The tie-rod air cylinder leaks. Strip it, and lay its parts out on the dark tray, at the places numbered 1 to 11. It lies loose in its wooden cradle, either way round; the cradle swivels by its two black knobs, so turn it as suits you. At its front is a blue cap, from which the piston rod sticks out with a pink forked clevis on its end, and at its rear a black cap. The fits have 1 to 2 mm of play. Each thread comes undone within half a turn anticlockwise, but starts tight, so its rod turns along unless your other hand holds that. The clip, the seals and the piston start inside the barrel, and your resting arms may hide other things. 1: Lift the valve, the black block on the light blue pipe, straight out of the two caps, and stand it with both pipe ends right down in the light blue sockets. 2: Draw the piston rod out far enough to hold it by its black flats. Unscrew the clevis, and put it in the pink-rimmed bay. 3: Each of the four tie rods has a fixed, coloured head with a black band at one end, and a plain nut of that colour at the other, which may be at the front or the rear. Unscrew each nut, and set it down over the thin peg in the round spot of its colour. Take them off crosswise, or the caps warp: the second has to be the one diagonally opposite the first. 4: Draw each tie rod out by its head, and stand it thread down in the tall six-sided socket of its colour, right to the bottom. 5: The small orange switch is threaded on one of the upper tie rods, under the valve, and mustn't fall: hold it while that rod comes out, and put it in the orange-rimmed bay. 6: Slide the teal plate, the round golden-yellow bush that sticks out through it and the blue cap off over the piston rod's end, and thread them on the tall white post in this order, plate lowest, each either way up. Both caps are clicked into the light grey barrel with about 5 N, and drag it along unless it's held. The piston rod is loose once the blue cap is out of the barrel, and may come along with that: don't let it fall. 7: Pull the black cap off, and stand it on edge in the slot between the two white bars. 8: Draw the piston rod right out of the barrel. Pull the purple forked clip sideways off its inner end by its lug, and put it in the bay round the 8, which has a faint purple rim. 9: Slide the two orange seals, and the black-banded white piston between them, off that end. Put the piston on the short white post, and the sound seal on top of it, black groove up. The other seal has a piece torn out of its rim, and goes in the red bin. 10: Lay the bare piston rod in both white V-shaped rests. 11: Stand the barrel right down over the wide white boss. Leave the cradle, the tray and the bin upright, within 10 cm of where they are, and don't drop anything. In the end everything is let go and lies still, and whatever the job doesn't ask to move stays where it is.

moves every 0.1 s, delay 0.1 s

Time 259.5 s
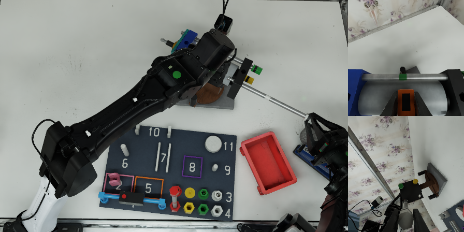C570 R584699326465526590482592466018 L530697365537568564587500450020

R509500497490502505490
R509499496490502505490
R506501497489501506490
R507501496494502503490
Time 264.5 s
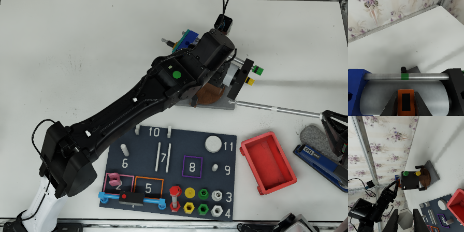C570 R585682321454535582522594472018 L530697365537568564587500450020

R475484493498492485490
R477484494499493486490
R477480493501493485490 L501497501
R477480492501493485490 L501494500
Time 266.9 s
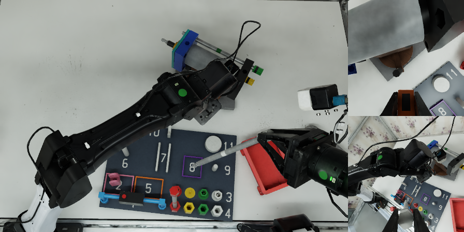C570 R540644297437553557578547542018 L522710341523589539566515427020

R497501488509494488490 L498499460495517502490
R498503488510494488490 L496499458495517502490
R500504490510495489490 L494498457494517501490
R500504491510495490490 L493498458494516501490
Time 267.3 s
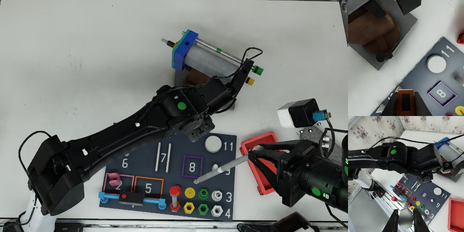C570 R535645290434556550574536556018 L517717330518594530555516418020

R500507493509495490490 L492497458494517501490
R499510494510495490490 L491497457494517501490
R499512495510495490490 L490498457493517502490
R499516496509495490490 L488499457493516502490
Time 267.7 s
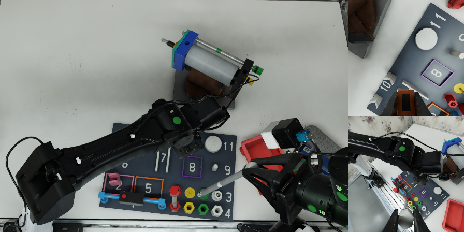C570 R533647283432559543567526569018 L511722319512597522542515410020

R500519499508496490490 L487501457492516502490
R499521500508495490490 L483503456492516502490
R501515504507498493490 L492497468494512499490
R500517503507497494490 L491498469494512499490
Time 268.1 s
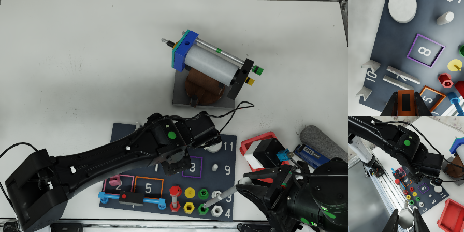C570 R531652278433564537560518578018 L503727309506599513529511405020

R499521501508494494490 L490501469493512499490
R496527498508491492490 L485507463492514500490
R495530500508490493490 L487508464492513500490
R494529504508491494490 L492505470493511498490
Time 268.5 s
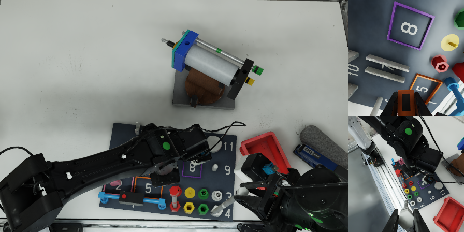C570 R531661275435570531552511585018 L496732301499600507519507402020

R495526506508492496490 L498502477495509496490
R494519505507493498490 L501499482496507495490
R494514506507494499490 L506494486497506494490
R494512506506495500490 L509491490498504493490
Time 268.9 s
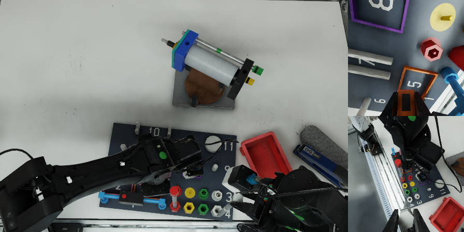C570 R531670274438574526544505590018 L491736296495600503512503401020

R494511507506497500490 L510490492498503493490
R495510507505498501490 L510490492498503493490
R495508507505499501490 L509490491498503493490
R496508507504499501490 L509490491498503493490
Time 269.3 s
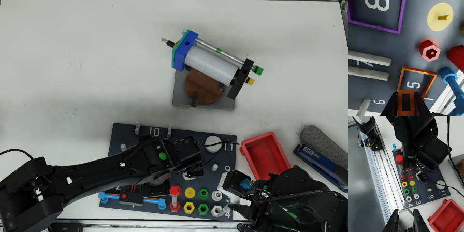C570 R530674274438575524539503592018 L491736296496600502511503401020

R496508507504499500490 L508491493498502494490
R496507508504499500490 L506494495499501496490
R496505507504500501490 L503499498
R496503508504501502490
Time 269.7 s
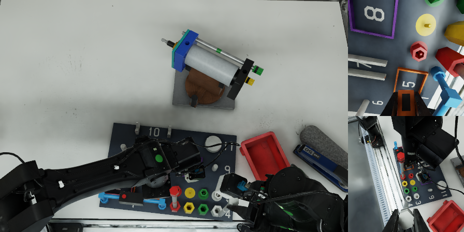C570 R530676274439576522536502593018 L493734294501600501509501400020

R497501507504502502490
R497501507504502502490
R497501508504502501490
R497501508503503501490
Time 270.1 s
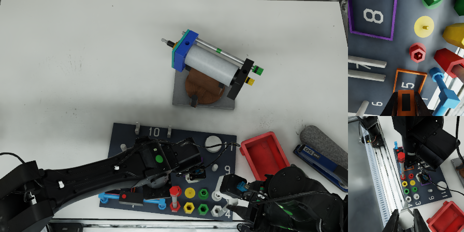C570 R530676274438575522535501594018 L494734293502600501509500400020

R498500508503503501490
R499500506503502501490
R500500504
R500500502
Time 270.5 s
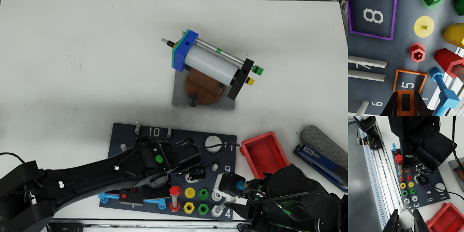C570 R529677275438574525536500593018 L493734293502600501509500400020

hold
hold
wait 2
L499506500
L499511499
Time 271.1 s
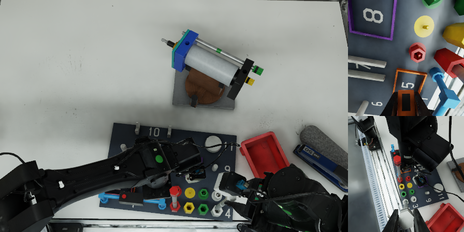C570 R529676276438574526537499593018 L493734293502600501509500400020

L499514499
L501513500500500501490
L503510501
L503508501
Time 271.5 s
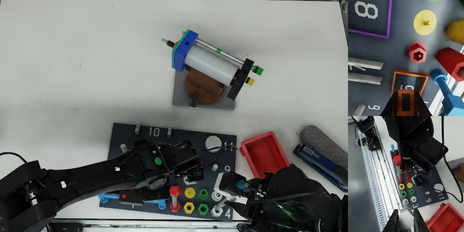C570 R529676276438574526537499593018 L493736293502600501509500400020

L501508500
L500511500
L499514500
L499513500
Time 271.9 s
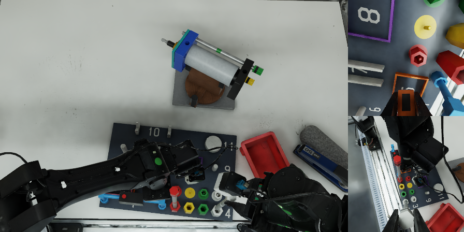C570 R529676276438574526537499593018 L493737293503600501508501400020

L499514500
L499514500
L499514500
L499512500
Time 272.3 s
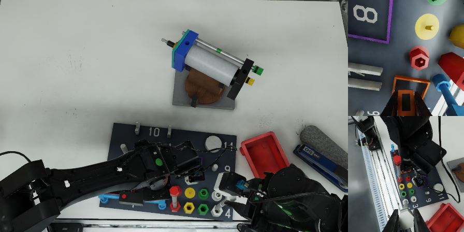C570 R529677276438574526537499593018 L493739293503600501508501400020

L500509500
L499508500
L499507499
L498507499
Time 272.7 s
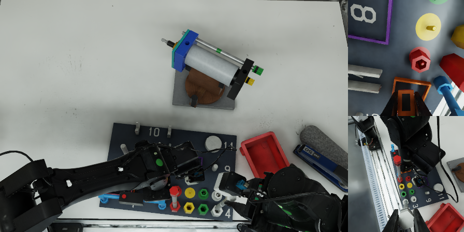C570 R529677276438574526537499593018 L493740293503600501508501400020

L498506499
L499504500
hold
hold
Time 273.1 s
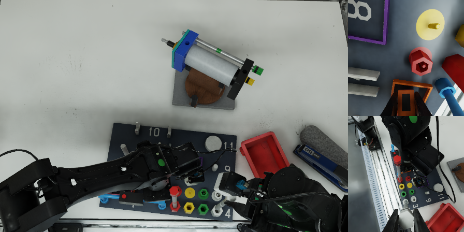C570 R529677276438574526537499593018 L493741293501600500508500400020

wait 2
R502503499
R503505499499500499490
R504507498
R504505497
R503502497
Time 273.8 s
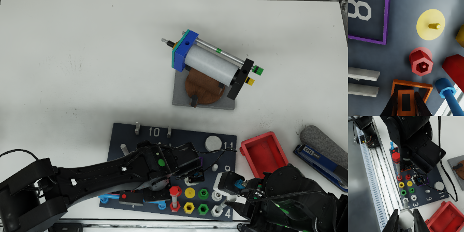C570 R530679276439575525538499593018 L493741293501600500509500400020

R502499498
R501498498
R500498498
R500498498
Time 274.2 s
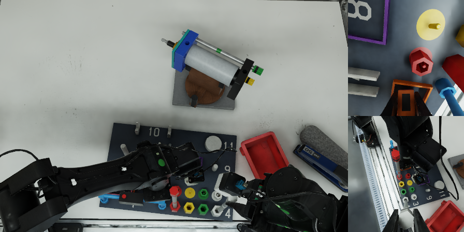C570 R530679276439575526538499592018 L493741293501600500509500400020

R500498498
R500498498
R500498498
hold
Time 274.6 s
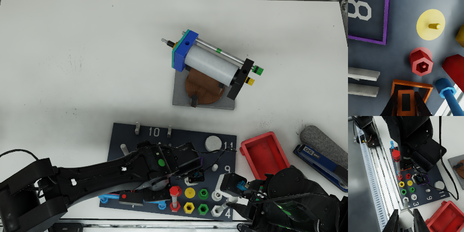C570 R531679275439575526538499593018 L493741293501600500509500400020

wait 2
R500501500
R499502500
R499502500
hold
R499501501
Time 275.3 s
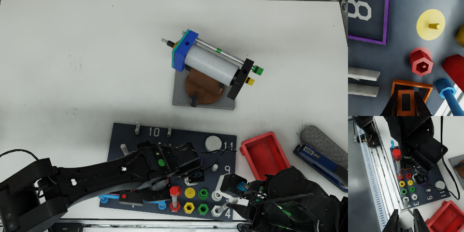C570 R531680275439575525537500593018 L493741293501600500509500400020

R499502501
R499504501
R498503501
R498504502
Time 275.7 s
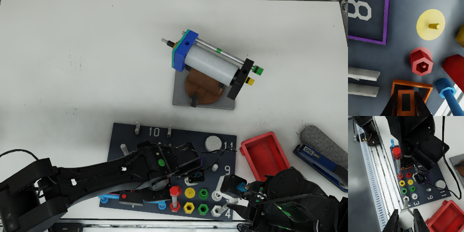C570 R531681275439575525537500593018 L493741293501600500509500400020

R498505502
R498507502
R499507501
R500505501
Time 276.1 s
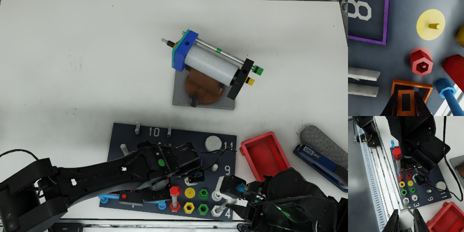C570 R530682275438574525537499593018 L493741293501600500509500400020

R501503501
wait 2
R501502500499501498490
R502503500
R503506500
R503509500
R503512500
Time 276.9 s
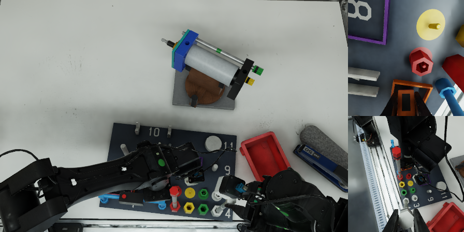C570 R530683275438574525537499593018 L493741293501600500509500400020

R503512500
R503513500
R503512500
R503509500
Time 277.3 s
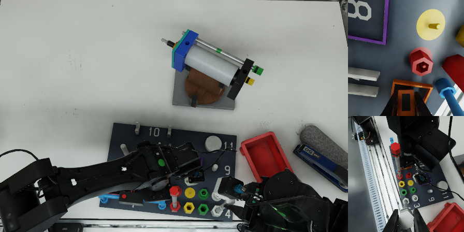C570 R530686275438574525537499593018 L493741293501600500509500400020

R502509501
R501510501
R500511501
R500510501
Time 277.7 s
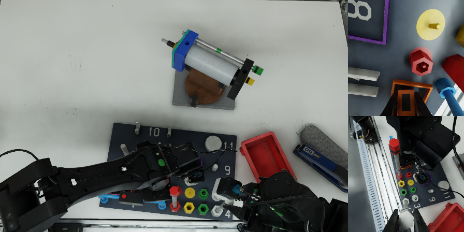C570 R530689276438575525537499593018 L493741293501600500509500400020

R500506501
R501503501
hold
hold
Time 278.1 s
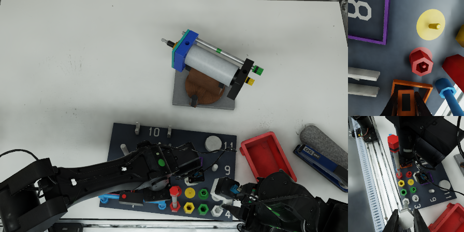C570 R530691276439575525537499593018 L493741293501600500509500400020

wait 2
R501501501500501499514 L500500500500500500514
R501501501500501499511 L500500500500500500511
R501501500500501499510 L500500500500500500510
L501497500
L502496501
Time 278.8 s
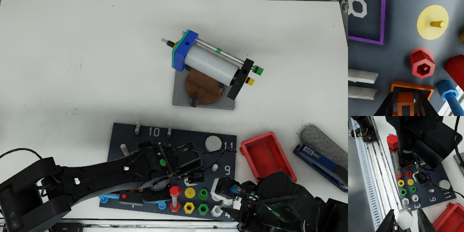C570 R530691276439575525537499593029 L493743293499600500509500400031

L502496501
R504492499 L501487501
R508484497 L500478502
R511475496 L500470502
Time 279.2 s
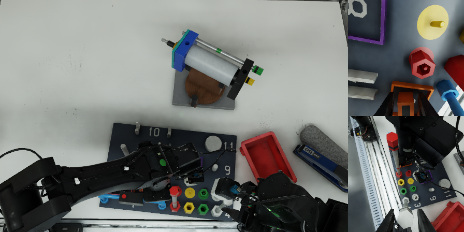C570 R531691275440576525538499593029 L493742293499600500509500400031

R512470496 L501463501
R498477504499501504500 L500468500497496496500
R483485512497502507500 L497475499494493495500
R472495522495505512500 L495481500490488494500
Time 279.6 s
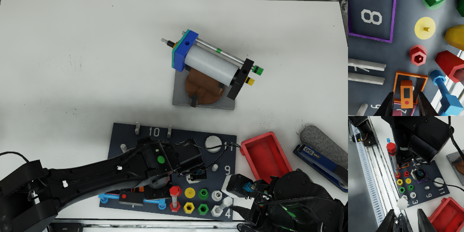C570 R533683276439574528542500591029 L494734293502600500510500400031

R464496530496506518500 L497482502488485492500
R467496527497505518500 L500483501489487491500
R469496529498506521500 L503482503489486489500
R470497534498507523500 L504482505488485487500
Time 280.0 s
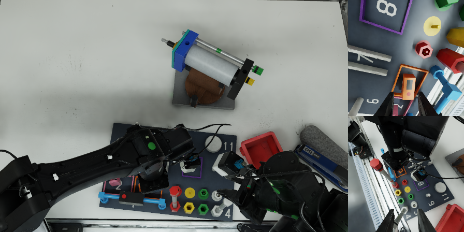C570 R527685284435570530550509586029 L492732295507599491523490403031

R476498529498506520500 L504484505490487489500
R481498532499506521491 L504485508490487488500
R483497535500506524491 L506486510489486487500
R487498531500505521495 L506486509491488488500
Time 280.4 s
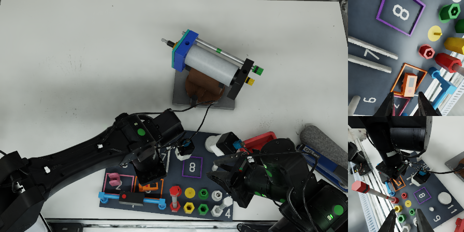C570 R523690294429561535557521579023 L491730298516597483536479409031

R492498532500505521493 L506486513491487487500
R494494534501504523493 L507485514491486487500
R496496531501504520500 L507486513491488487500
R501497532500504520495 L507486518491487487500
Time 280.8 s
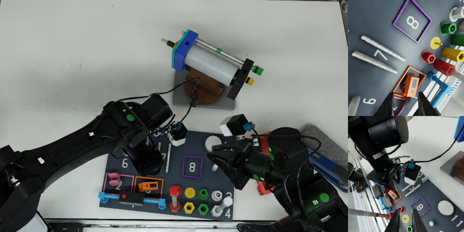C570 R524695305424551541562535571015 L491728303527594478547468418031

R503493533501503521495 L508485519491486487500
R506492532501503520500 L509486519492488487500
R509492532501502520500 L509487522491487488500
R511489531501501520500 L509488523490487487500
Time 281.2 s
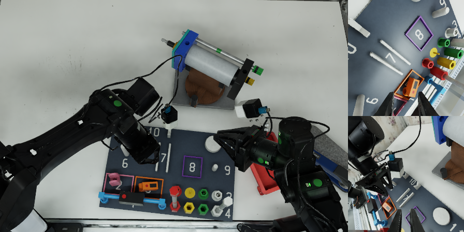C570 R528700316422541547562549561010 L490725309538589476555457428031

R513488529502501519500 L508489523490487488500
R517487530501501519500 L507487525490487488505
R519487529501500519500 L507485527490486488505
R519488527501500518500 L507485526491487488500
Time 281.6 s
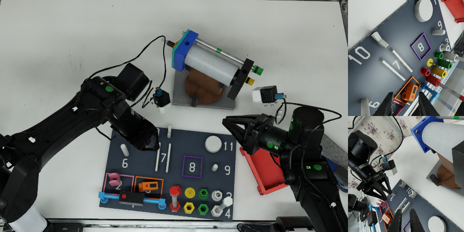C570 R535701326419530551557563553010 L491723317548584475561447441033

R522489526499500518500 L505484529490486488505
R524488525499499518500 L504484531490486487504
R522488522499498516500 L504484529490487488500
R524488522498498517500 L502483532489486488505
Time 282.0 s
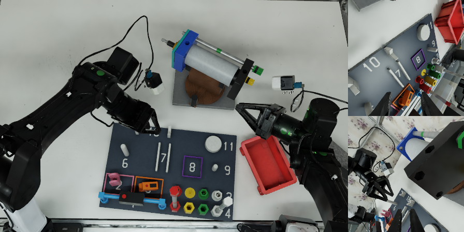C570 R544704335418520554548576543010 L491720327559578477565438456039

R524486523498497517500 L501481535488485487505
R520484520500497514500 L501482531490488489500
R519488516499497514500 L499482532489487489500
R515490513498496514500 L498482532488487489500
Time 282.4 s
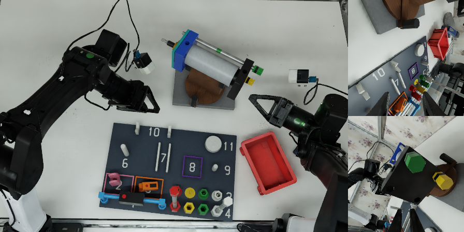C570 R552705342417511555534588534010 L490717338568571481565430471043

R513494511497495512500 L499483530488488489500
R510495507497496510500 L496484533487487489506
R507493504499496508500 L495483534486487489506
R504495503499496506500 L496483532487488490500
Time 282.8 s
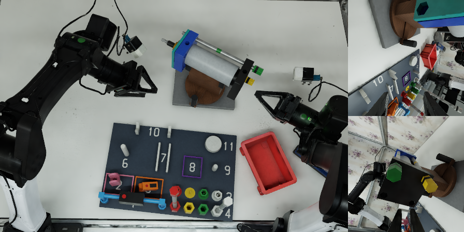C570 R556707345416504554521595525010 L489713349575564485563424487047

R503496501501497504500 L495484534486488490500
R502493501503497501500 L495484535485487490500
R502493501505498500500 L496487532485488490500
R503494501504498499500 L496489534483488490500
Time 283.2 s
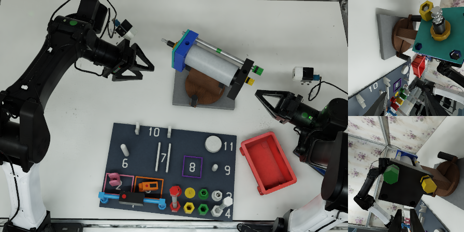C570 R556708345415501552515596522010 L487709362581558490559419504048

R503495501504499499500 L497490536482487489500
R503496501504499499500 L500492529484489490500
R502497501504499499500 L504496528482488490500
R501498501503499499500 L508497531480487490500
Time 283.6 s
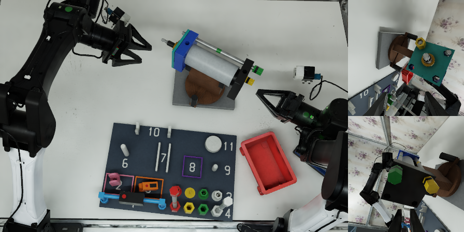C570 R557707345414501551515596524010 L486707373585553494553418523048

L508496526485491491500
L514501520485492491500
L518504514485493492500
L522504514486493492500
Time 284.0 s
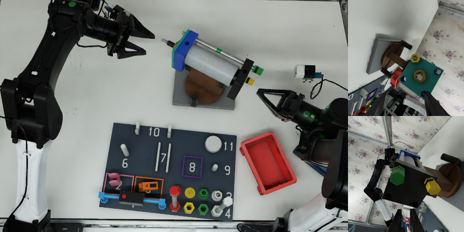C570 R557706346414500551515595526010 L489708381588548496546421541048

L519502512491496493500
L519501507493498493500
L517499505495499493500
L516499504496499494500
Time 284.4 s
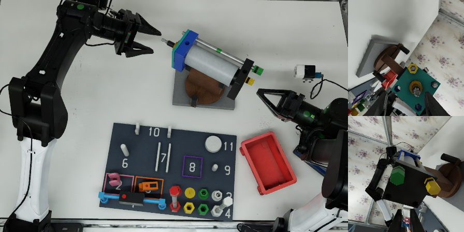C570 R557706346414500550515595526010 L493710383589546496541425552048

L515502503496499494500
L514505502496500495500
L513507501496500495500
L512505501497500495500
